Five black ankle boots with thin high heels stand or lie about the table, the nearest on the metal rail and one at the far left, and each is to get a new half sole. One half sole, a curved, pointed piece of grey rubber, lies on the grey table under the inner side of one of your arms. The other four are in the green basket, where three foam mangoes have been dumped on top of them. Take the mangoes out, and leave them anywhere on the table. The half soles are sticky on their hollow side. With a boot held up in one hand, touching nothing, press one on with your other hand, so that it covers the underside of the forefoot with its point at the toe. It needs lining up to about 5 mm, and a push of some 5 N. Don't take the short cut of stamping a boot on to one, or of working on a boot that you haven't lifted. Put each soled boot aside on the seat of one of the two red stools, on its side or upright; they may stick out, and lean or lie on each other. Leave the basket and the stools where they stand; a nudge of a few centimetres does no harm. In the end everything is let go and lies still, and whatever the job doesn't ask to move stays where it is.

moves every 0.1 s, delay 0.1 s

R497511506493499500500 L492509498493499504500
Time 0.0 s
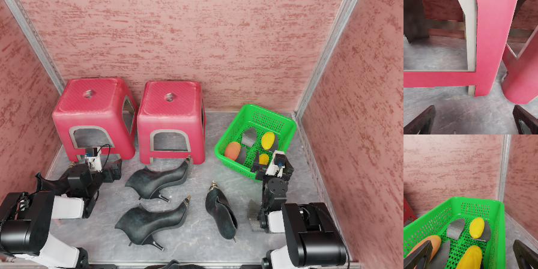C551 R565682373519498598598504481094 L409702380511534593599486493094

R494521513485497500500 L484518496485499509500
R491521522480496501500 L470507499482498514500
R487515527478494501500 L459489505482498517500
R485511524477494501500 L454469505484499518500
R483514518475493501500 L454464500483500517500
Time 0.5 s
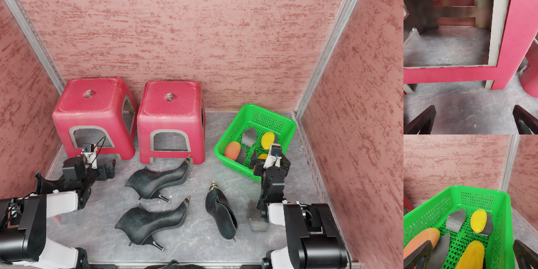C551 R564686381516517597599500483094 L397699383501549587600499500094

R483518509472493501500 L457466487480500513500
R484519502470493501500 L459468477478500510500
R484517493470494501495 L464470465476499504500
R484515486469494501495 L468471456475498500500
R485515476468494501495 L475477444474496493500
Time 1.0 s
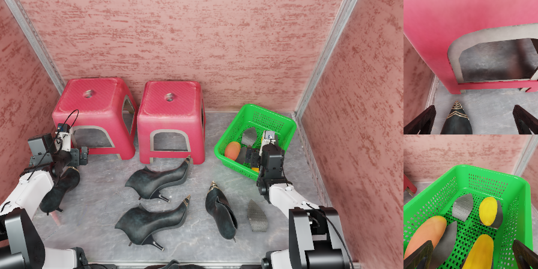C551 R559688385510544589599498490091 L378683381488562578599513505094

R486514470467494501500 L481482436473494489500
R487512460467494500500 L490488425471490483500
R487510453466493500500 L498491420470487479500
R489508444465493500500 L508492415471483476500
R490505438464493500500 L514493413471481473500
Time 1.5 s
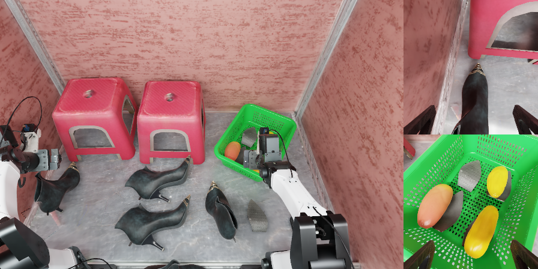C551 R556691377505573568600496497088 L365673359486583554598504520094

R491503430463493500500 L518493423475481474500
R491501423462493500500 L518491435480482477500
R492499414460493500500 L516493457487487483500
R493498408458492500500 L511495473492491488500
R495505416461492499500 L509496485496495492500
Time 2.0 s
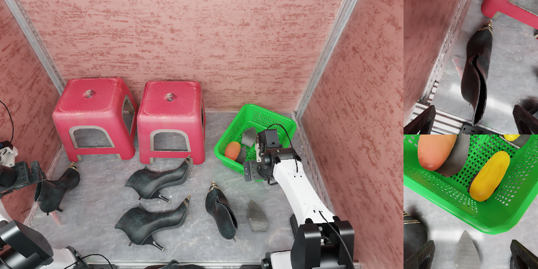C551 R553691355502595532600497505088 L366669337495595531590491542094

R496513427465492499500 L507497492498497494500
R497526446473493500500 L507497495499498495500
R498537462480495500500 L506496497500499496500
R499535470484497500500 L506496497500499496500
R499525478489498500500 L505496498500499496500
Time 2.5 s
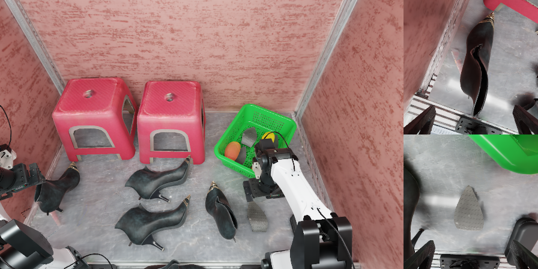C551 R552699335501600499599499511088 L366669334497596528589490545094

R498511488494498500500 L504497498500499497500
R497505492496498501500 L503499499
R497503492496498501500 L503500499
R497502492496498501500
R498502491496498500500
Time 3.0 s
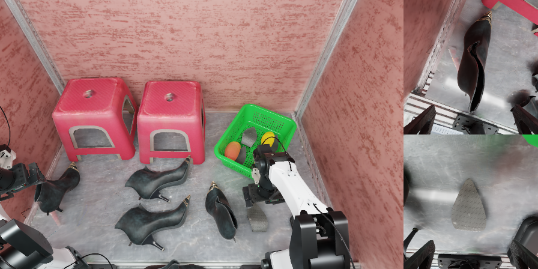C551 R553703333502600495599499512088 L368668334500596528588487546094

R498502491496498500500
R498502491496498500500
R499502492496499500500
R500501493497500500500
R500500495
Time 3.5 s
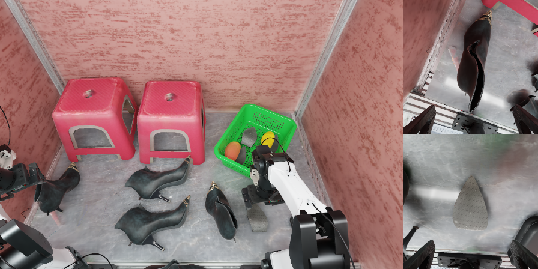C551 R552703332501600493599499514088 L368668334500596528588487546094

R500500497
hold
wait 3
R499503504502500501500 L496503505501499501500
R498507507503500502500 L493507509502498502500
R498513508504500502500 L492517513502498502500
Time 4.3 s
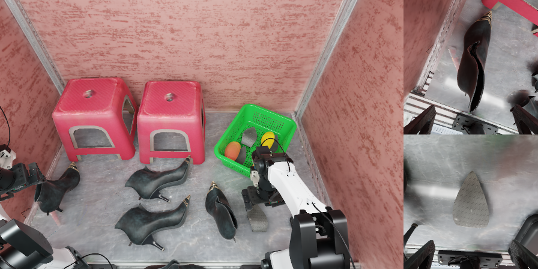C551 R552704331501600491599500514088 L367668334499596529588487546094

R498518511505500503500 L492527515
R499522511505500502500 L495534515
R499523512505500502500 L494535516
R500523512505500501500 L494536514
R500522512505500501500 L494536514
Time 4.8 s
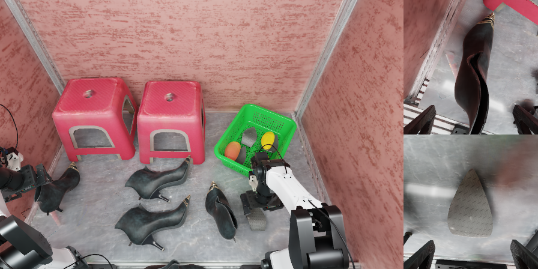C551 R551712330499600491599502514088 L367679339500595530587486547094

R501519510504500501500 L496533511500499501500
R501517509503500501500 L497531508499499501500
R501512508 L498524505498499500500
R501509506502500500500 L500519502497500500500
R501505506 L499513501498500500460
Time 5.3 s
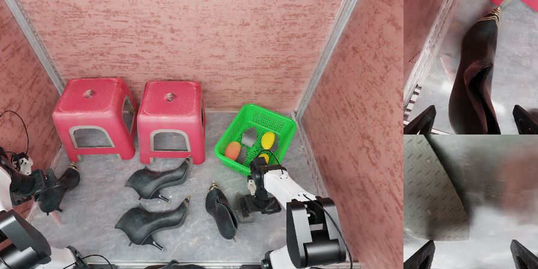C551 R551718330499600490599502514088 L367688341500596529587486547094

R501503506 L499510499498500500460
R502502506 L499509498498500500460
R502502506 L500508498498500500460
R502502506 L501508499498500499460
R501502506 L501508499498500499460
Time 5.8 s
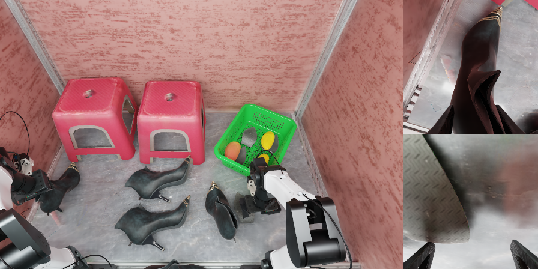C551 R551718330499600490599502514088 L367689341499596529587486547049

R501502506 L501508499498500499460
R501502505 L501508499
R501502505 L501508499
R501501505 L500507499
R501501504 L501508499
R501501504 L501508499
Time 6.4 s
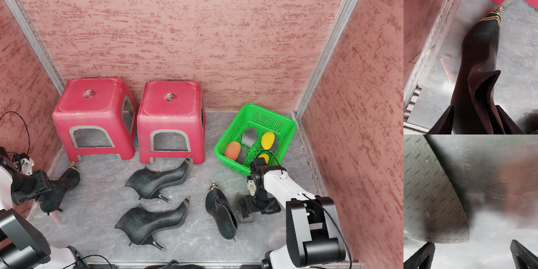C551 R551719330499599490599503515088 L367689341499596529587486547049

R501501504 L500507499
R501501504 L501508499
R501501504 L501507499
R501501504 L501507499
R501501504 L500508499
R501497501500501500500 L501507499
R501494498499501500500 L501507499
R497490504501501500495 L500508499
R493486511504500501495 L501508499
R488484517506499501493 L501508499
R484484521507498502494 L500507499
R480487522507497502500 L500507499
R479492521507497502500 L501507499
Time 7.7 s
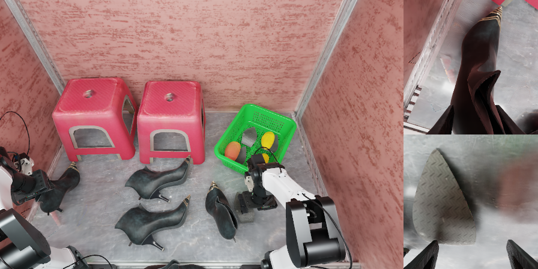C551 R548716334497600495599503517078 L367689341499596529587486547049

R479496520506496503500 L501507499
R480497519506497503500 L501507499
R485500515504498502500 L500507499
R489502510503499502500 L501508499
R493502504 L501508499
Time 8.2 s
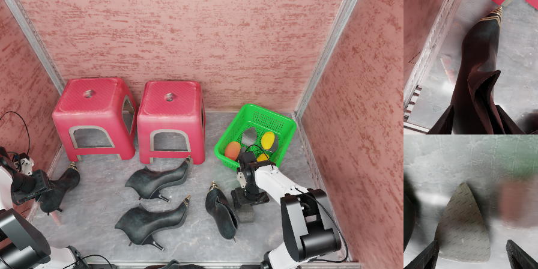C551 R542719340496600500597504523078 L367689341499596529587486547049

R496501500500500501500 L501507499
R497501498 L501507499
R498500497 L501508499
R498499497 L501508499
R499499497 L500507499
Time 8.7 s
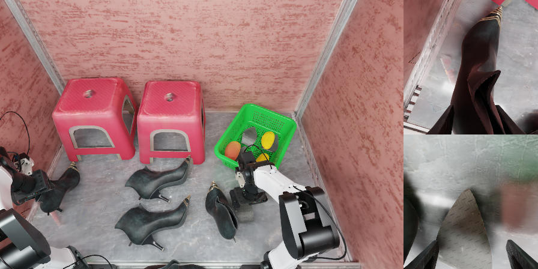C551 R542719341495600501597505523078 L367689341499596529587486547049

R499499497 L501508499
R499499497 L501508499
R499499497 L501508499
R499499497 L501507499
R499498498 L501508499
R500499498 L500508499
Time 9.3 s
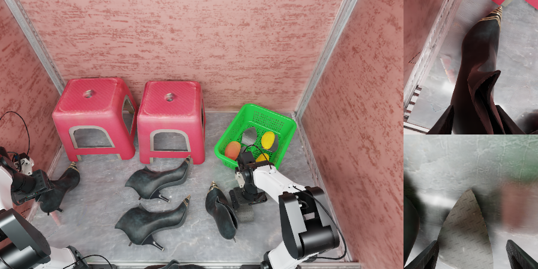C551 R541719341495600501597505523078 L367689341499596529587486547049

R500499498 L501507499
R501499498 L501507499
R501499498 L500507499
R501499498 L501507499
L501508499
L501507499
L500507499
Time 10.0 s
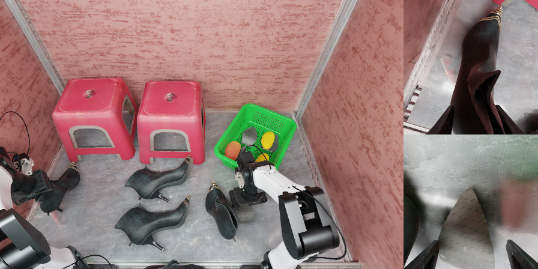C551 R541719340495600500597505523078 L367689341499596529587486547049

L500507499
L501507499
R499498501 L501508499
R499498500500501500500 L501507499
R498497500 L501508499
R497496501 L501508499
R496496503 L500507499
R496496505 L500508499
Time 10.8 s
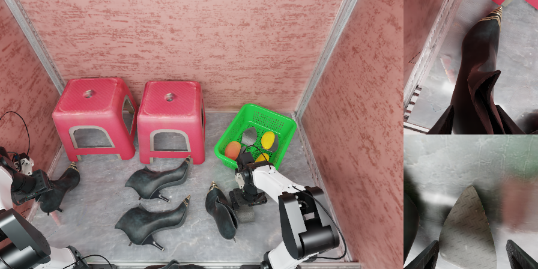C551 R541719339495600499597505522078 L367689341499596529587486547049

R497496505 L501508499
R498497506 L501508499
R498497506 L501507499
R498497506 L501507499
R498497506 L501507499
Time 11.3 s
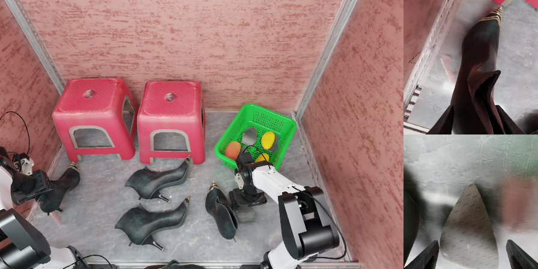C551 R541719339496600499597505522078 L367689341499596529587486547049

R498498504 L500507499
R499499502 L501508499
L500507499
L501507499
L501507499
L501507499
L500507499
R500501501 L501507499
R500501500 L500507499
L501507499
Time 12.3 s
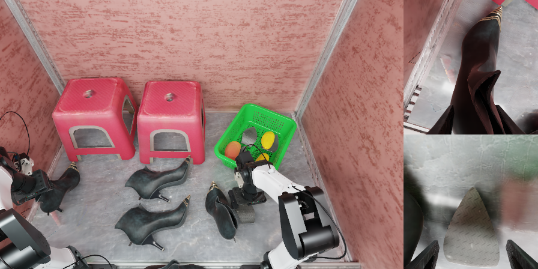C551 R540719340495600500598505522078 L367689341499596529587486547049

L501508499
L501508499
R501501498 L500507499
R501501498 L501508499
R501502498 L501507499
R501502498 L500507499
R501502498 L501508499
R501501498 L501507499
R500501498 L501507499
L501507499
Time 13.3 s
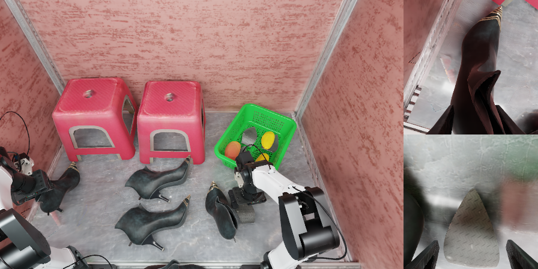C551 R540719340495600500598505522078 L367689341499596529587486547049

L501508499
L501507499
L500508499
L501507499
R500500499 L501507499
L500507499
L501507499
L500507499
L501507499
L501508499
L501507499
L500507499
L500507499
L501507499
L501507499
R500500499500499500495 L500507499
R500500499500499500495 L500507499
R500500500500499500493 L501507499
R500500500500500500493 L501507499
R500500500500500500493 L500507499
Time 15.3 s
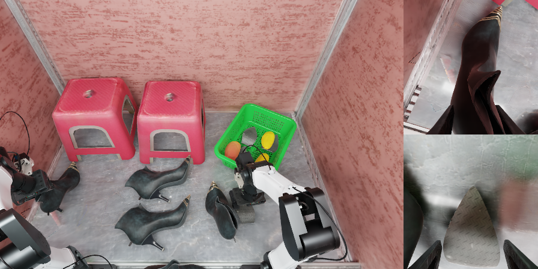C551 R540719339495600500597505522070 L367689341499596529587486547049

R500500500500500500493 L500507499
R500500500500500500493 L501507499
R500500500500500500493 L501507499
R500500500500500500495 L500507499
R500500500500500500506 L501507499
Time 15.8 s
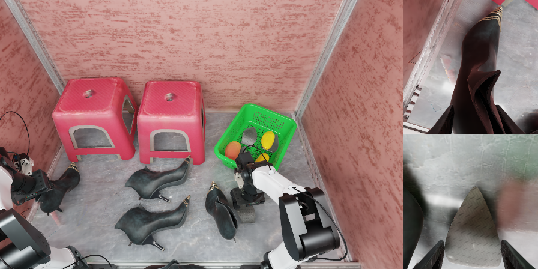C551 R540719339495600500597505522065 L367689341499596529587486547049

L501507499
L500507499
L500507499
L501508499
L501507499
L501507499
L501507499
L500507499
R501496496498500500500 L504501495497500497490
R503491492496500499500 L508495491495500496490
R503480491496500499500 L508481490494502496490
R502470494497499499500 L508465490494505497490
R502461502501494500500 L509454490498517503490
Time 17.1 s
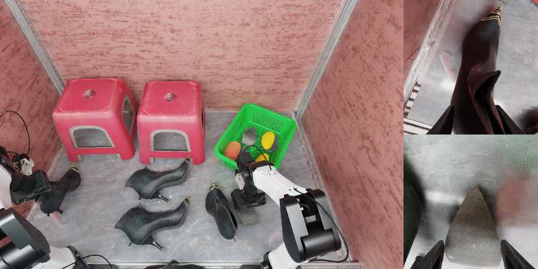C551 R541715337496600497598505521065 L368687339503597523586485548049

R502458505502488500500 L509448491502529509490
R498456515509486503500 L519449491506536510490
R493454525515487507500 L529448491509539509490
R486456535520493512500 L543444498515538506490
R481459541523498516500 L553442505521536502490
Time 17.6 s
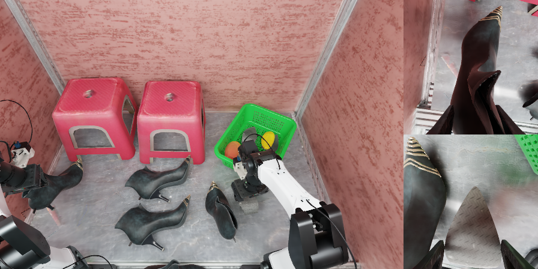C551 R539699344491599511594505535065 L373670337503596528599493514049

R476464543523502519500 L563443512525531495490
R473466545523504521500 L569444514527527489490
R471465546523506524500 L573445514526521482490
R470464546523507525500 L575445513525518476490
R470462543521507527500 L577444509521513470490
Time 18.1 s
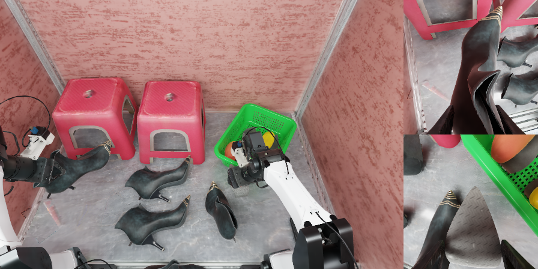C551 R531689356471589534593517534065 L397654341525585546596483479049

R471463540520507528500 L578443505517511465490
R471462536518506529500 L577442499511509460490
R471459534517505530500 L575440494507508457490
R471454531517504531500 L569441490501507456490
R472451529517503531500 L565441486497508457490
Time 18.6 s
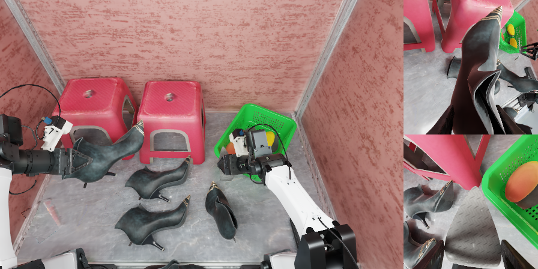C551 R522681364452573549588536531065 L420642341557567547582451471049

R473449523516501531500 L558442483492508458490
R474446520516499532500 L553443480488509460490
R475444514515497532500 L547444477484510462490
R476443510514495531500 L543446476481511463490
R478442505513494530500 L538450477478511466490
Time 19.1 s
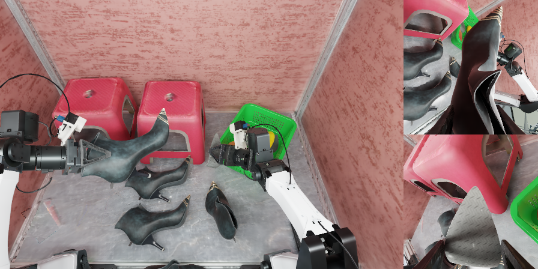C551 R512669370432544558570562535065 L441629335585544530549414485049

R479441501512492530500 L534454476477512469490
R481442495511491529500 L528457479480512474490
R482442491511490528500 L523460481485511478490
R485443486510488526500 L516465485492510482490
R486444482510487525500 L511470487498508486490
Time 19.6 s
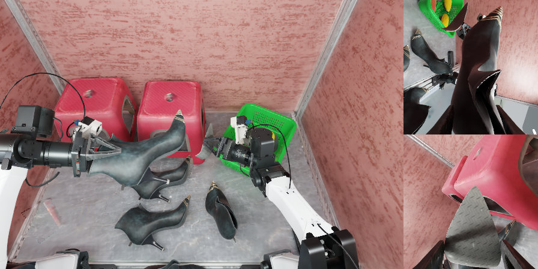C551 R507656369419520555547578541065 L449622331594530513529405509049

R487445477509485523500 L507474489502507489490
R489447473508485522500 L506476491505506490490
R490449470507484521500 L505476491506506491490
R491452467506483520500 L505477490506506491490
R493455465505483518500 L504477490507506491490
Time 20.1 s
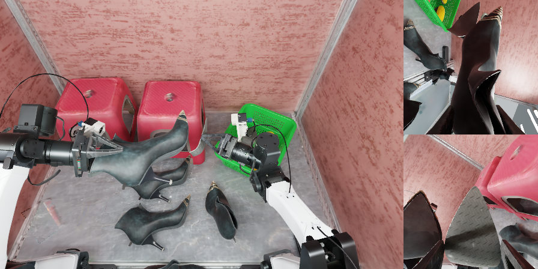C551 R502643362410496543519586547065 L451621330596527510526404514049

R495457464504483516500 L504479491506506492490
R497458463504484514500 L503484492505505493490
R498460462503484513500 L502489494504503495490
R499464463502485512500 L501496497502502497490
R500467465501485511500
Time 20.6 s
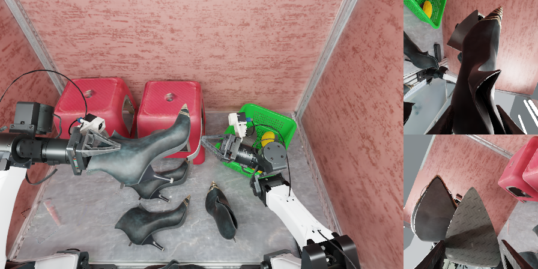C551 R500632351406481527495589546062 L452615328598520507519402508049

R500472471501488509506
R501476475502490508500 L500503499
R500500500500500500500 L500500500500500500490
R500500500500500500506
R500502502
